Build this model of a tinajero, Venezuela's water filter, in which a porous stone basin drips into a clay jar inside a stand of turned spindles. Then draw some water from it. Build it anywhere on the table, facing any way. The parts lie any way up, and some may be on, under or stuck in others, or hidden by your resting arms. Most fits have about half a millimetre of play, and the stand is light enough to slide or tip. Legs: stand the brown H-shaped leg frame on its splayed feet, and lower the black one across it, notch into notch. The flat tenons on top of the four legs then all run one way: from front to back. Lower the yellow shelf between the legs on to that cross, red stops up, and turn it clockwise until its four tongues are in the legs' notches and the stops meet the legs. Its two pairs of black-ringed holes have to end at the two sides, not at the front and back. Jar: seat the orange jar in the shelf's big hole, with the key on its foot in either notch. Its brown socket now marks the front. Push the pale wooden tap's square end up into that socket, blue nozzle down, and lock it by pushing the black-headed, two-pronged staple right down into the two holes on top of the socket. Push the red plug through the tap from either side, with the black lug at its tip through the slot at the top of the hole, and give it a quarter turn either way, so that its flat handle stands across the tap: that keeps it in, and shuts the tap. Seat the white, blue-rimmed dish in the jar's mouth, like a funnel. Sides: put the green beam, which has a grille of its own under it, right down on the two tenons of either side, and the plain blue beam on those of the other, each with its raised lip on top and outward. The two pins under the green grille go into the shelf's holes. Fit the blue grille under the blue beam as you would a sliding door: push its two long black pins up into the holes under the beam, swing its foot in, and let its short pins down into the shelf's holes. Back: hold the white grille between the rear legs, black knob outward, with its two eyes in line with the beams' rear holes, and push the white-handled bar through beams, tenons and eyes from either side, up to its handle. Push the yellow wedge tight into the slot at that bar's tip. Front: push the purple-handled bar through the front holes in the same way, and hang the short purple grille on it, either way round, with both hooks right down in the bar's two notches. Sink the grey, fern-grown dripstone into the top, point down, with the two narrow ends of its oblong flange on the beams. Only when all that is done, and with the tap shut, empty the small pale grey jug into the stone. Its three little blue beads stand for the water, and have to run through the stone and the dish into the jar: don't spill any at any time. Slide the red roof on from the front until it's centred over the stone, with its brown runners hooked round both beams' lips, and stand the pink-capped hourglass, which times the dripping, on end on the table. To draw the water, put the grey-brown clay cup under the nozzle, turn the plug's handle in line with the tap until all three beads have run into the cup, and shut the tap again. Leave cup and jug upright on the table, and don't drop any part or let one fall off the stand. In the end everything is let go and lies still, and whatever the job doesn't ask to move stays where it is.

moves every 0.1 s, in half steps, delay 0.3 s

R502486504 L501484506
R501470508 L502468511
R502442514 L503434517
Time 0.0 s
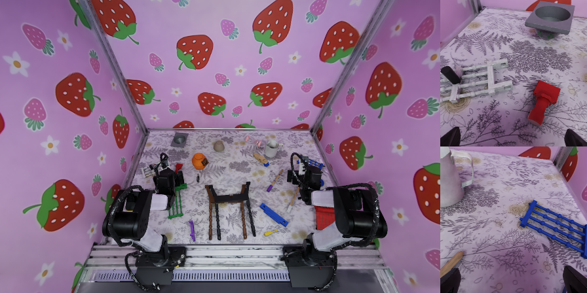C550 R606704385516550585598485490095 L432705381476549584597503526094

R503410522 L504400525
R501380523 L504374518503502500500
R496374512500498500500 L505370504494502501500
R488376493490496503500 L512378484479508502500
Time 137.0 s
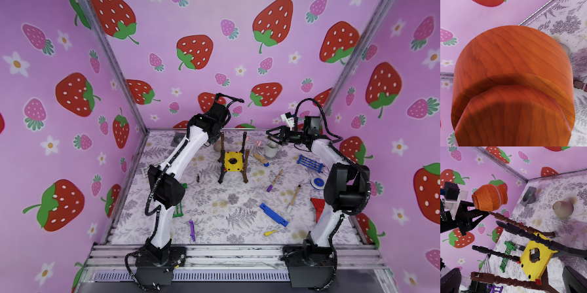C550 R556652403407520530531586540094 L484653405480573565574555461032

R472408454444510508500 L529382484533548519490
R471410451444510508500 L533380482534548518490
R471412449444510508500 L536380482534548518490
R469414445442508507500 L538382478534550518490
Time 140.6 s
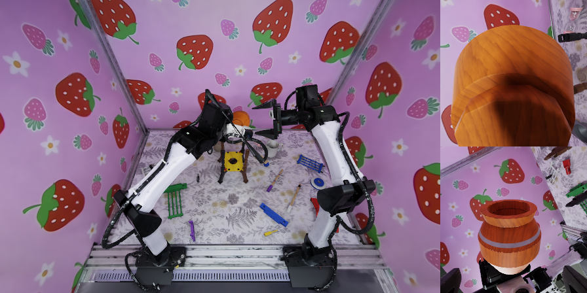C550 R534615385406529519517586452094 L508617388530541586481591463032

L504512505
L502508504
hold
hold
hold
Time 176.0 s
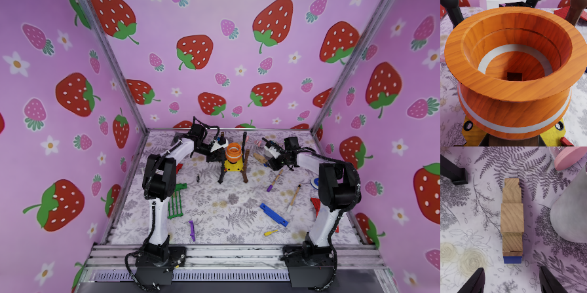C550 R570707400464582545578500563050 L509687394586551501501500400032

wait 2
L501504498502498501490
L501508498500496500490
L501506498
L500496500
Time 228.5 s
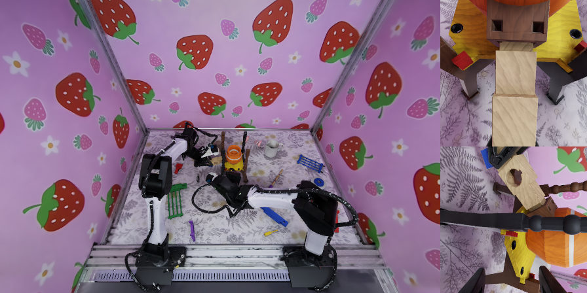C550 R513691372499548588523415547049 L490700393566575504506500400021

L505494504
L500496503
hold
hold
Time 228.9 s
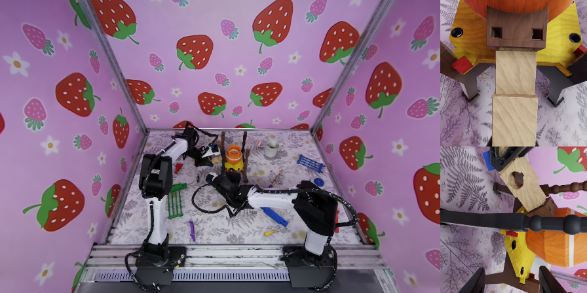C550 R513691372499548588523415547049 L491700393566575504506500400021

hold
hold
hold
hold
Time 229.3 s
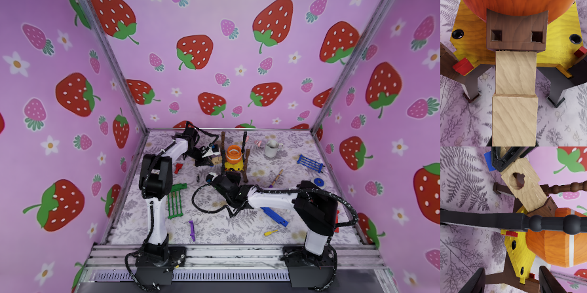C550 R513691372499548588523415547049 L491699393566575505506501400021

L499502502
L497504500500500497490
L499506502499500494490
L499506502499500494490
L503506500500502493490
L506506499499502492490
L504508501499502492490
L504508501500502490490
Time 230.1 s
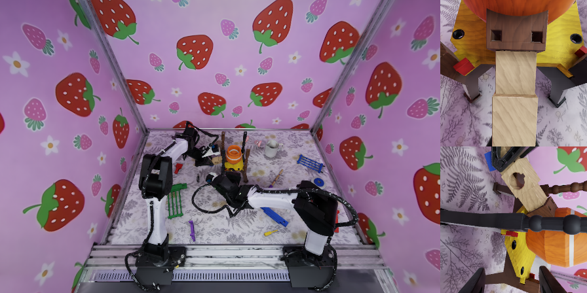C550 R513691372499548588523415547049 L491699393566575505506502400021

L504508501499502492490
L504506501499502492490
L504506501499502494490
L504506501499502494490
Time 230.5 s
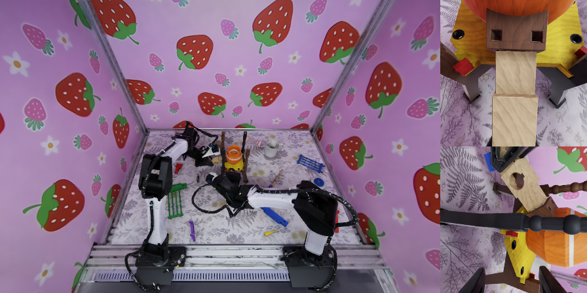C550 R513691372499548588523415547049 L491700393567574505506502400021

L504506501500502493490
L504506501499502494490
L504504501499502494490
L504504501
L504504501
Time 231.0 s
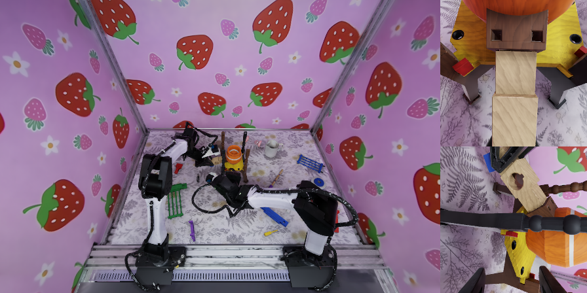C550 R513691372499548588523415547049 L491700393568573505506502400021

L503504500
L503504500
L503504500
L503502500
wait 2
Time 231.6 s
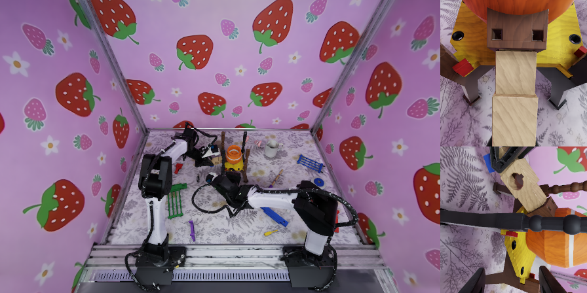C550 R513691372499548588523415547049 L491700393569573505505502400021

L501502498
L500502500500500500519
L500502500500500500519
L500502500500500500517
L492510494497498508500
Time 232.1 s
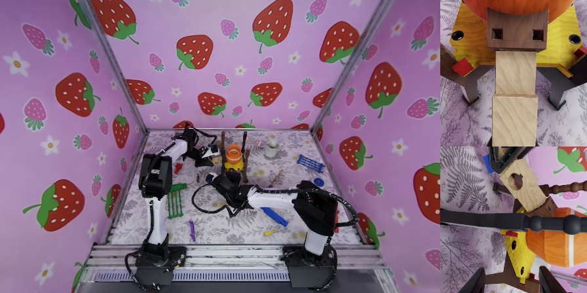C550 R513691372499548588523415547049 L491700393569572504505501400023

L488514493494498511500
L488514493494498511500
L488514493496498509500
L491512496497498508500
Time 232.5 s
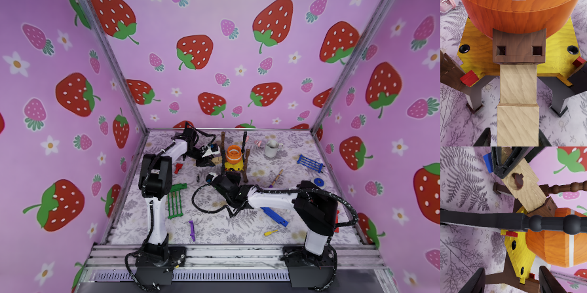C550 R513691372499548588523415547049 L493699394573569505504503400039

L494508498498498506500
L495506496
L497504498
hold
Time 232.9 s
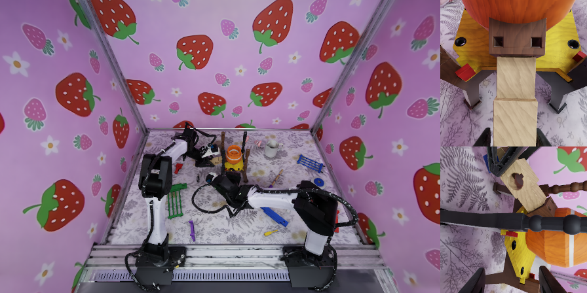C550 R513691372499548588523415547049 L491700393570571505505502400039

hold
hold
R499490494499502504482 L491488498
R498484486498506509482 L480476497
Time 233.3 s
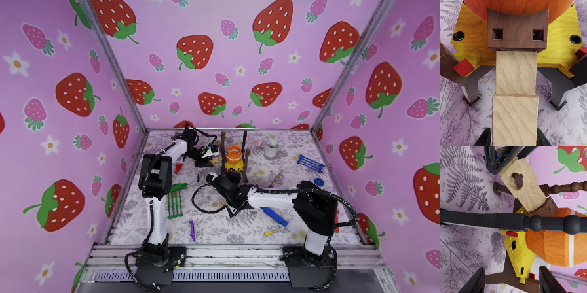C550 R513691372499548588523415547049 L491700393569572505505502400039

R491480481500512517490 L465460497
R487474478501518526500 L456444500
R480472480503526537500 L452422504506498499500
R479476482502532541500 L453404503507496500500
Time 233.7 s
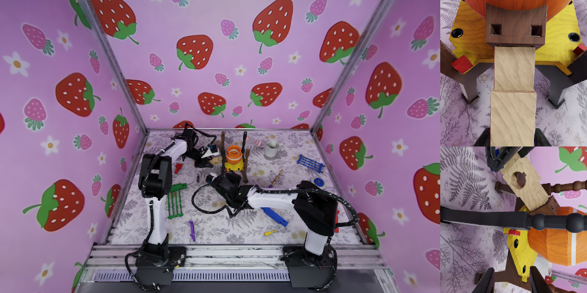C550 R513691370499550587525416548032 L489701392569573503506499400039

R476486485503534540500 L457388498508488503500
R479496487501534536500 L457380491506482505500
R486502489502530531500 L460384490504480508500
R486500492503530530500 L459388488501474508500
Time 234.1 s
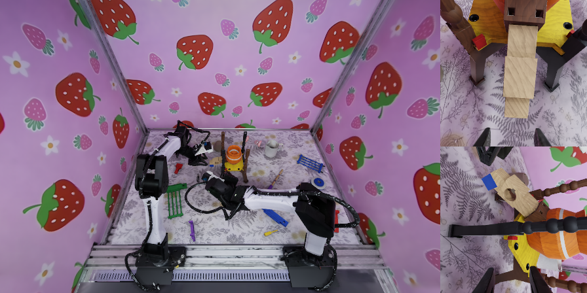C550 R506686367498549587546423544032 L481693393568574505509498400039

R482498494505530531500 L457394484498468509500
R476496495506528529500 L457400478497466510500
R474498495506528532500 L455394477498464509500
R471500496506528532500 L455392477500462510500
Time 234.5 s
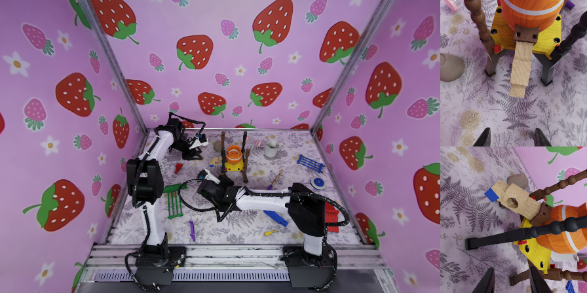C550 R501687365502549587562431537032 L475679392564576512520499402039

R474500498506526529500 L461402476500464507500
R471504499507528530500 L460404470500460507500
R468506499508528533500 L459404465501458506500
R473506500507526528500 L464418468501464506500
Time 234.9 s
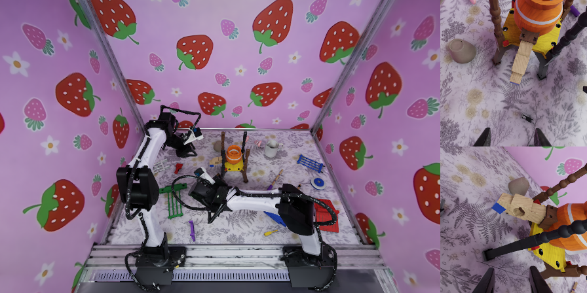C550 R494687365503548588577442529032 L469667388557580520536497407039

R467512501507528530500 L465418470504464505500
R462514502510530534500 L467420471505464504500
R452524504510532540500 L469430472505466504500
R450532503510532540500 L472434474508470503500
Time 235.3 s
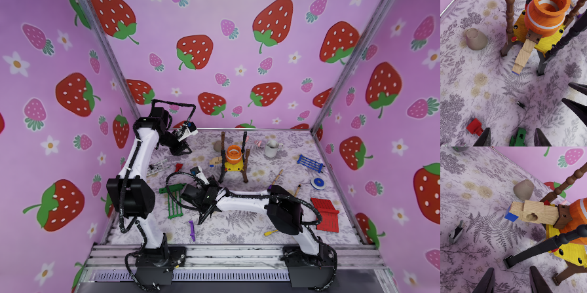C550 R487688364505547588588456519032 L464656383550582527551497414039

R456540505510532540500 L479448485509480502500
R465542507508530536500 L488460493507486500500
R482534507508526526500 L490470500507492500500
R493530510507522520500 L492472501509494502500
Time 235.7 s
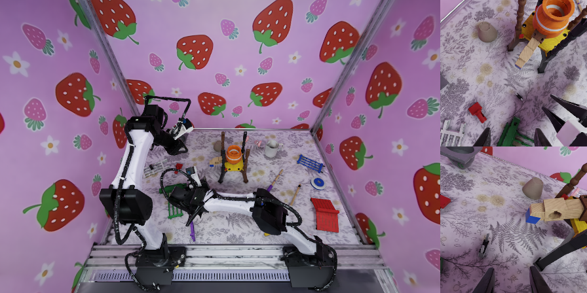C550 R475693365506545589597477506032 L461650379545583533562497422039

R498526509508520516500 L493474502510496500500
R500524510508518513500 L495474504510496500500
R502522511507516510500 L495474504510496500500
R508516509505512504500 L498476503510498500500
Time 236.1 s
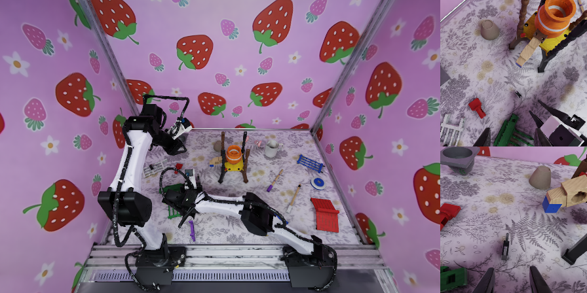C550 R470698366508545589600492495032 L461650379544583533564497423039

R511514508504510501500 L499484502507500500500
R512514511506510499500 L500492503
R512516514507508500500 L499500504
R514520515506508499500 L499502504
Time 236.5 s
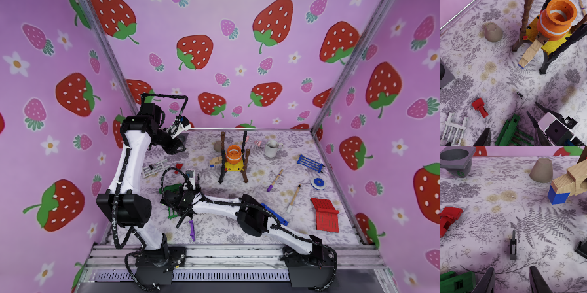C550 R468701367509545589600499491032 L460646378544582537565499424039

R514520515506508499500 L500504503
R513518512506508499500 L500504503
R513516509505506496500 L500504503
R513512509505506496500 L500504500
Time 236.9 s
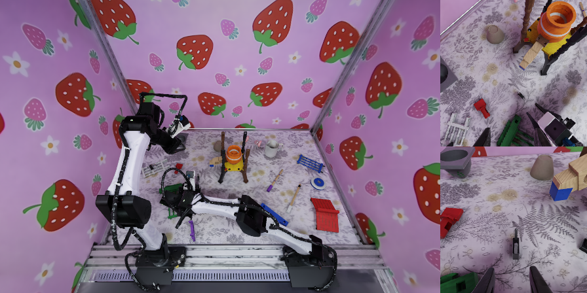C550 R468703367509545589599502489032 L460646379544582537565500424039

R513506509505506496500 L500504500
R514506511506506495500 L500504500
R514506511505506494500 L500504500
R513504509504504495500 L500504500
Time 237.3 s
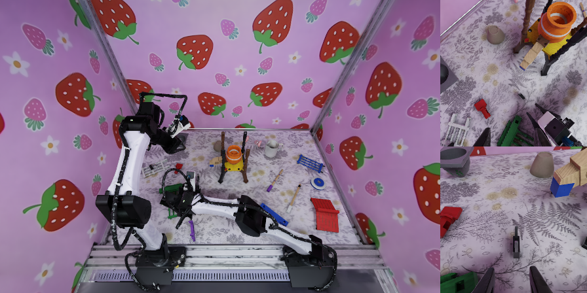C550 R468704367509545589599503489032 L460646379544582538565500424039

R511500508 L500504500
R508496506
R506498502
hold
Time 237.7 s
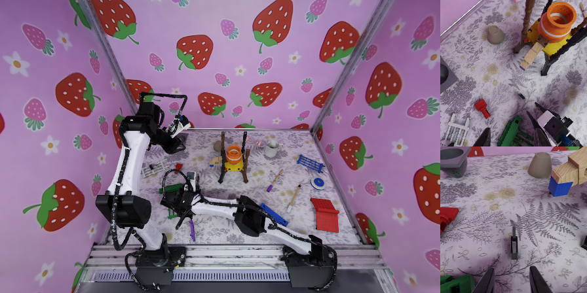C550 R469705368511543589599502487032 L460646379544582538565500424039

hold
hold
hold
hold
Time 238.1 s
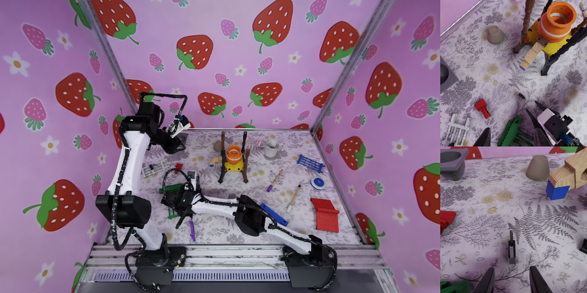C550 R469705369512543590599501486032 L460646379544582538565500424039

R498494499
R498494499
R498494499
R498494499
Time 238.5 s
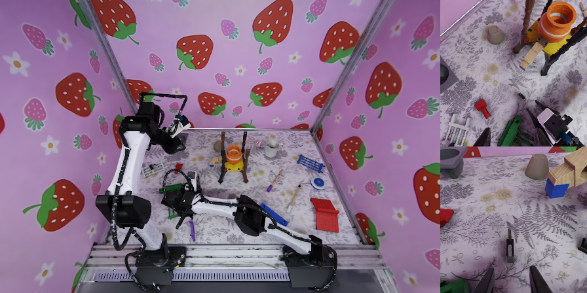C550 R470706369512543589599500486032 L460646379544582538565500424039

R499500512
R499506524498500499500
R499506524
R499508532
R496514529
R491518528
R490520520
R490524517
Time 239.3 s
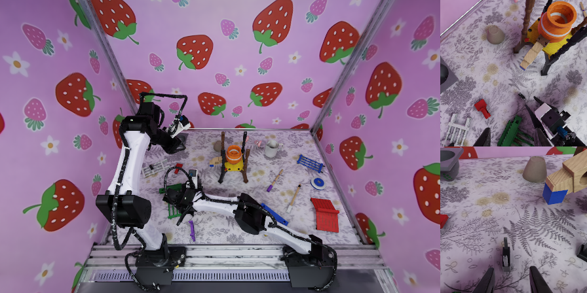C550 R471705372514542589599499485032 L460646379544582537565500424039

R490528517
R491532518
R493534520
R494536518
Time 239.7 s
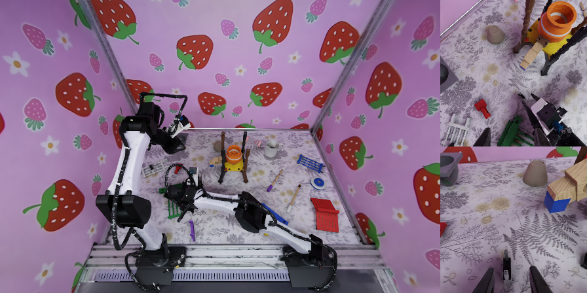C550 R471704375514542590599500485032 L460646379544582537565500424039

R493538512494498498500
R492538507494498498500
R490538503494496498500
R492532501494496498500
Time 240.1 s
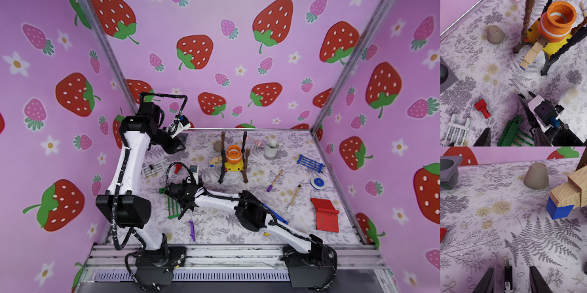C550 R471704378514541590599501484032 L460646379544582537565500424039

R492526501
R493526502
R493524502
R493516502
